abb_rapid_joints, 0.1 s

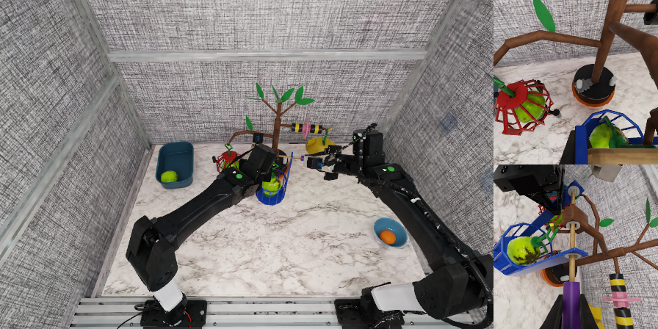R joints 13 80 78 -29 -34 -73, 375 -124 316, 57 70 -44, 68 -10 73, 16. L joints -43 97 88 -30 -28 -21, 402 38 267, 83 -12 -55, -14 -99 0, 4. Camera -123 70 887, 64 0 -77, 0 -100 -1
T_ROB_R: MoveAbsJ [12.6,80.4,77.5,-28.8,-34.1,-72.9], vmax, fine, tool0;
T_ROB_R: g_MoveTo 15.5;
T_ROB_L: MoveAbsJ [-42.7,96.6,87.8,-29.8,-28.4,-21.0], vmax, fine, tool0;
T_ROB_L: g_MoveTo 3.8;

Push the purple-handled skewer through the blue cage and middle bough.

T_ROB_R: MoveAbsJ [13.3,80.6,77.6,-28.3,-33.7,-72.3], vmax, fine, tool0;
T_ROB_R: g_MoveTo 0.0;
T_ROB_L: g_MoveTo 0.0;
